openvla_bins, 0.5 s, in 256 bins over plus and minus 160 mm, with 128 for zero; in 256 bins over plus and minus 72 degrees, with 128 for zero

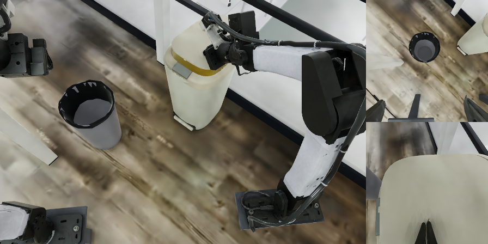R 74 -219 814, -49 -23 84, 78 -56 29, 0. L -309 -108 497, -6 -2 100, 100 -8 6, 92. Camera 1080, 3 -45 -89

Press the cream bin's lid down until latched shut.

126 135 138 128 128 128 0 128 128 128 128 128 128 255
